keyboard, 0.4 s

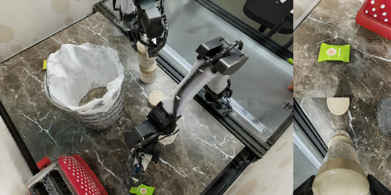R -1 576 522, 2 100 -1, -97 1 -23, 84. L -22 731 78, -22 74 -63, -94 1 35, 0. Camera 792, 0 89 45, 100 0 0

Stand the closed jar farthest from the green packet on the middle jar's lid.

R> d2 f1 s2 x14
